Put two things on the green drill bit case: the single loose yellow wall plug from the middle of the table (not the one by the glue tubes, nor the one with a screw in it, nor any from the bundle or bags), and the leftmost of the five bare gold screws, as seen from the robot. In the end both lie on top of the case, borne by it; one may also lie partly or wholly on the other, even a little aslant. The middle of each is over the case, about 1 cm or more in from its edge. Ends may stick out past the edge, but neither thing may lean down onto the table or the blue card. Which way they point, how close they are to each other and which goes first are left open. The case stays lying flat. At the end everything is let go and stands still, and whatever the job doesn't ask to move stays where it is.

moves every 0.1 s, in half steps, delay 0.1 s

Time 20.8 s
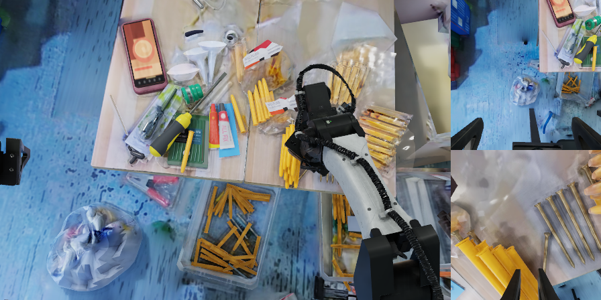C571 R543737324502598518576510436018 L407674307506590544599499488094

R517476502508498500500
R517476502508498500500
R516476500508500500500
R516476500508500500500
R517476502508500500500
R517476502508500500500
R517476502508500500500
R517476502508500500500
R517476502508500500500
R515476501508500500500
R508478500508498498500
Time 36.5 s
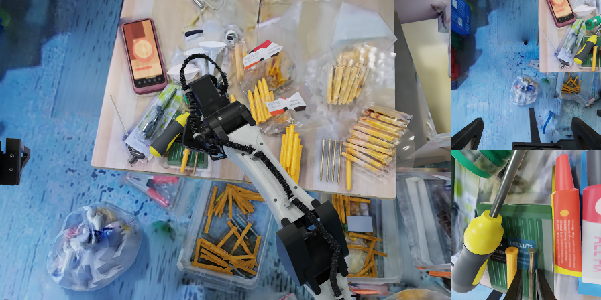C571 R482741333469593518593534488014 L407674307506590544599499488094

R531384474528506477532
R549394462531508466532
R560422457530510462517
R562442467529510465500
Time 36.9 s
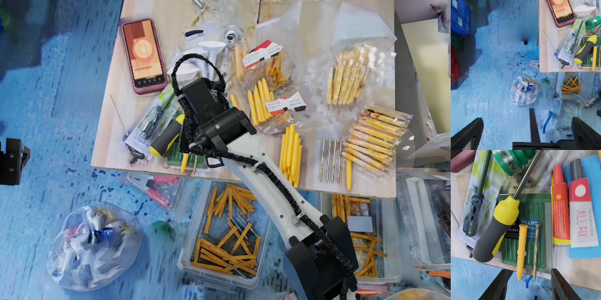C571 R484729328476594526596527491045 L407674307506590544599499488094

R556452483528510471500
R547456497526510478500
R538454504525508484500
R533452503524506486500
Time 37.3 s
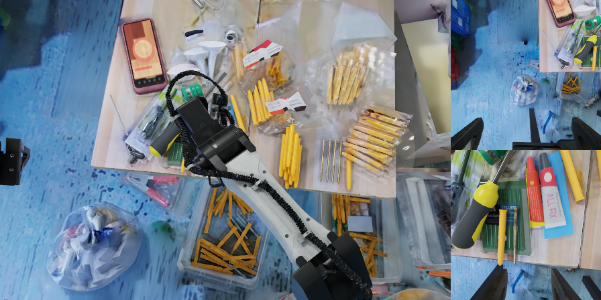C571 R490727323490594532599514491045 L407674307506590544599499488094

R531450501522506489500
R527448500522504491500
R527448500521504491500
R528452498521504491500
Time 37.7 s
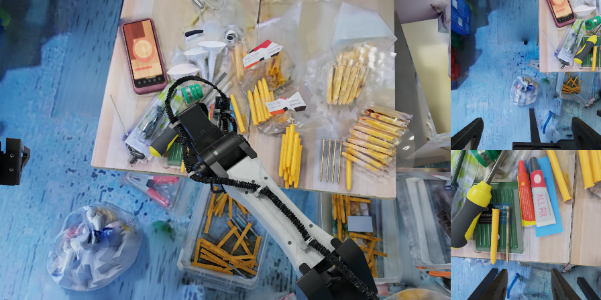C571 R492726321494594535599510491045 L407674307506590544599499488094

R525454502519504492500
R521458503517504494500
R518458508516504496500
R516460507516504496500
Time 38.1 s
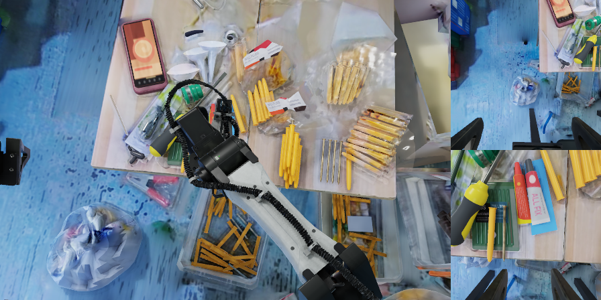C571 R493725320496593537599508491045 L407674307506590544599499488094

R516460507516504496500
R516460507516504496500
R516460507514504499500
R516460507514504499500
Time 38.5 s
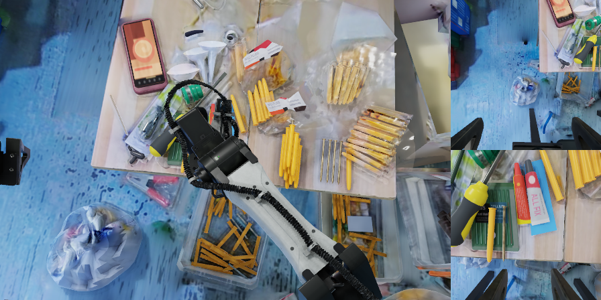C571 R493725320497593537599507491045 L407674307506590544599499488094

R516460507514504499500
R516460507514504499500
R516460507514504499500
R516460507514504499500
R514462507514502499500
R508474508510502498500
R505492505
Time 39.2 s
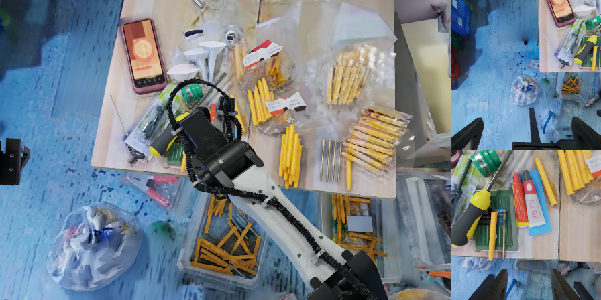C571 R495720321497591542599508490045 L407674307506590544599499488094

R503506503
R502506502
R500506502
R500506502
